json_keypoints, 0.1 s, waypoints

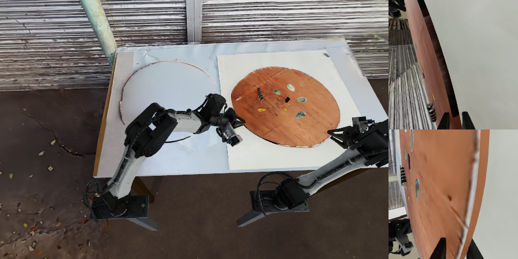R 246 -554 62, 58 56 -58, -35 -47 -81, 20. L 319 -195 54, 11 -89 -45, -10 44 -89, 13. Camera -151 24 860, 48 -1 -88, -4 -100 0
{"right": {"points": [176.2, -621.6, 131.6, 253.5, -544.5, 78.0, 239.2, -563.3, 45.5]}, "left": {"points": [306.1, -88.3, 108.0, 317.4, -187.3, 39.1, 320.7, -201.9, 68.6]}}

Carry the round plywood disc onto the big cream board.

{"right": {"points": [169.8, -626.7, 114.1, 248.5, -555.6, 57.2, 241.4, -563.9, 40.5]}, "left": {"points": [309.3, -99.4, 86.9, 314.1, -201.4, 23.2, 314.4, -210.6, 41.0]}}
